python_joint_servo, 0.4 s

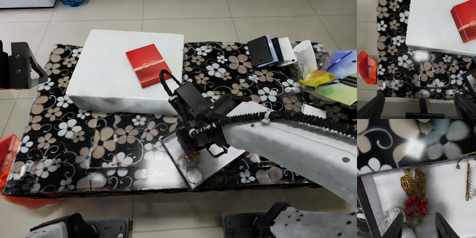R joints 38 88 51 -41 3 16, 237 -57 59, 20 9 -98, 37 -93 -1, 41. L joints 14 77 98 -84 6 10, 273 280 313, 45 1 -89, 4 -100 1, 94. Camera 52 0 566, 46 -3 -89, -4 -100 2
right.servo_j([0.661, 1.530, 0.894, -0.720, 0.051, 0.273])
right.gripper.move(0.041)
left.servo_j([0.240, 1.344, 1.705, -1.469, 0.100, 0.177])
left.gripper.move(0.094)

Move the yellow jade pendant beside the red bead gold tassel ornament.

right.servo_j([0.487, 1.411, 0.813, -0.639, 0.137, 0.375])
right.gripper.move(0.028)
